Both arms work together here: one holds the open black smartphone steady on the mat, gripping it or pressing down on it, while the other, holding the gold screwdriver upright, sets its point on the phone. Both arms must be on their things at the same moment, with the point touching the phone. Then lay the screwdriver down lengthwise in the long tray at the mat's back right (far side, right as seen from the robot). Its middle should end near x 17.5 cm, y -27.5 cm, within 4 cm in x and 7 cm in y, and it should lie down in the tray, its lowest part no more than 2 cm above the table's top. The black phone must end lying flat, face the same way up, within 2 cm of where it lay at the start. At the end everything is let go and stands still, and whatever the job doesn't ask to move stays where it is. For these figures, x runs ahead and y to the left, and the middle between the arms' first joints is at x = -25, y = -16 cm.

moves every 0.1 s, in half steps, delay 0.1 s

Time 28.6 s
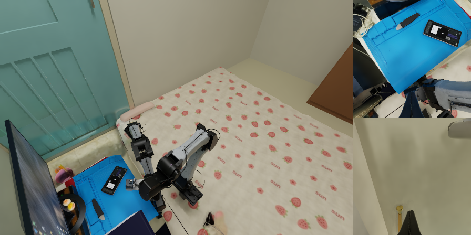C548 R458803331473595485414469459000 L461700320440580501498498600000

R497514494
R496514496504498499500
R497514494
R499514493
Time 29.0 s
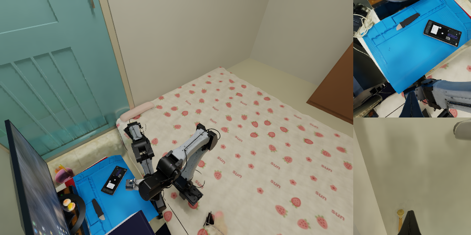C548 R458805331472595486415469458000 L461700320440580501498498600000

R497514491
R497518494503500494500
R500516494
R501516496503500494500
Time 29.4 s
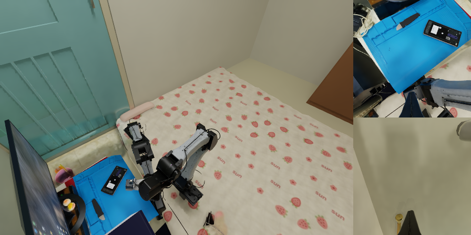C548 R457807330472595487415469457000 L461700320440580501498498600000

R500520494503500494500
R499522499503500494500
R499520499503500494500
R497520497501502493500
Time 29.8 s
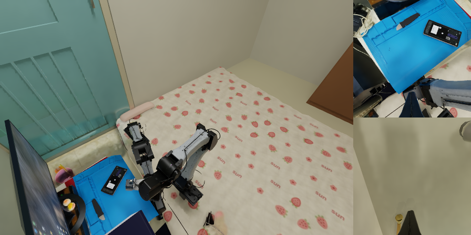C548 R457807330472595488416469456000 L461700320440580501498498600000

R499520499501502493500
R499520499501502493500
R497520497501502493500
R499520499501502493500
R499520499501502493500
R499520499501502493500
R499516499
R499512499501502496500
R499508499
R499506499
R499502499500502497500
R499498499
R501500499
R504502501503502494500
R507502501504502493500
R510502501504502493500
R513504502504504490500
R516504502504504490500
R517506503506504489500
R520506503506504486500
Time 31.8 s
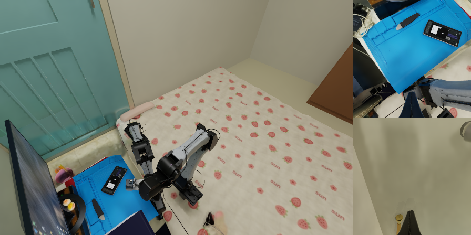C548 R457807330472595488416469456000 L461700320440580501498498600000

R524506504507504484500
R525508506506504483500
R528508506507504482500
R531510509507504479500
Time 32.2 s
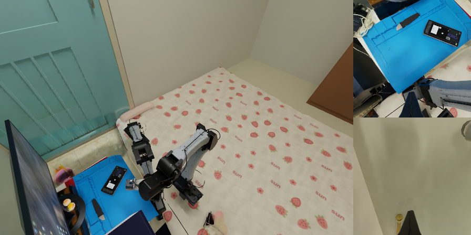C548 R457807330472595489416470455000 L461700320440580501498498600000

R532510510509506477500
R535512510510506476500
R540512512509506475500
R541514513510506473500
R541514513510506473500
R541514513510506473500
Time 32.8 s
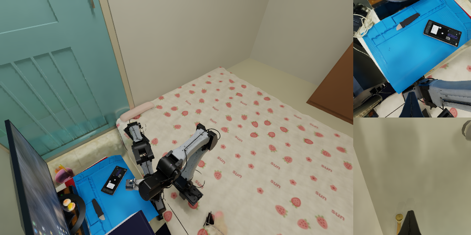C548 R457807330471595489416470455000 L461700320440580501498498600000

R541512513510506473500
R500500500500500500500
hold
hold
hold
R504498501
R504496501
R504494501
R504492501500502497500
R504488501
R504486501
R504486501
R504486501
R506488503500504494500
R510490504501504493500
R511490506501504490500
R514492506503504489500
R518492507504504487500
R523494509506504486500
R527496510507504484500
R528496512507504482500
R530498513509504480500
R534498514509506477500
R537500517510506476500
R539500517512506475500
R541502519510506473500
R545504520512506472500
R545504520512506472500
R544502519512506472500
R500500500500500500500
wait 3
R501494501
R500488503499500501500
R499482504
R499478504
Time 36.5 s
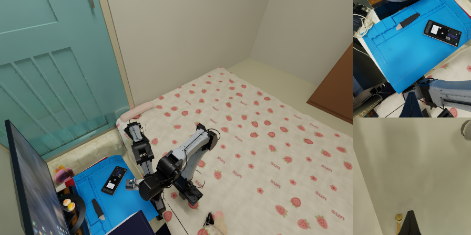C548 R457807330471595488416469456000 L461700320440580501498498600000

R497474506499498504500
R497468503496498504500
R497464500494496506500
R500460494491496506500
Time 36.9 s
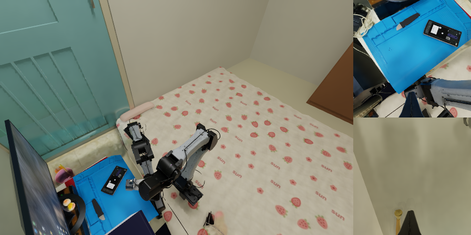C548 R455807333470595490416469455000 L461700320440580501498498600000

R499456487489492508500
R497456486487490510500
R493456484486488511500
R492456480486488511500
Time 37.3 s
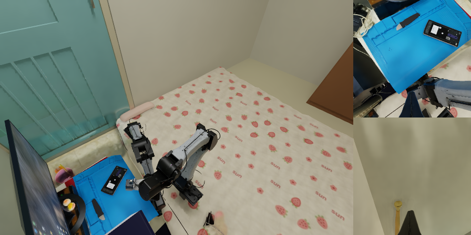C548 R454806336468594489418466454000 L461700320440580501498498600000

R489456477484486513500
R489456474483486511500
R487456476482486513500
R489456474482488513500
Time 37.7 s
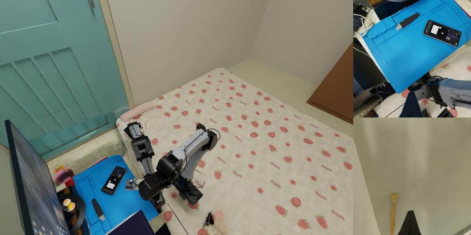C548 R452805338465592486421462451000 L461700320440580501498498600000

R489456472482490513500
R489454469482490513500
R486454469482492513500
R486454469482492513500
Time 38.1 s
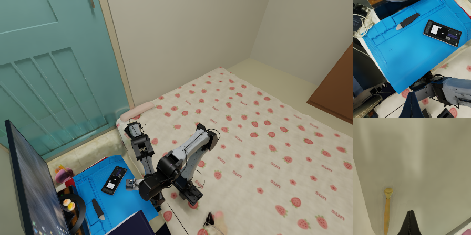C548 R450803338461590482425458449000 L461700320440580501498498600000

R485456470482494513500
R483458472481496515500
R480460472481498515500
R480460472481498515500
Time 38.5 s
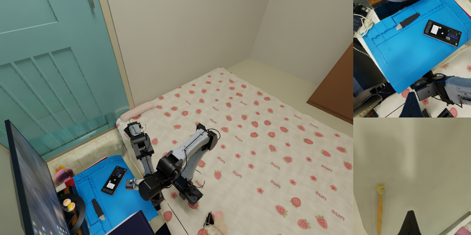C548 R447802339458588478428453450000 L461700320440580501498498600000

R480462472481498515500
R480462472481498515500
R480462472480500514500
R480464472480500514500
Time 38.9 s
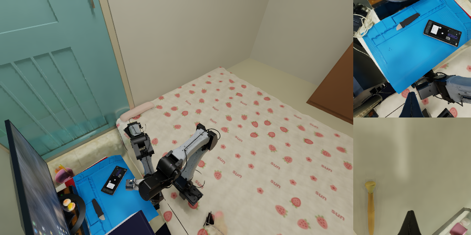C548 R444802339453585476430447451000 L461700320440580501498498600000

R478464472480500517500
R479466470480500517500
R478468472480502517500
R478472477481502518500
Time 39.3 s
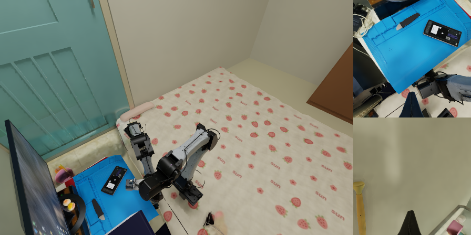C548 R442801338449581472433442454000 L461700320440580501498498600000

R475474480481502518500
R473478484483502520500
R472482486484504518500
R473484487484502518500
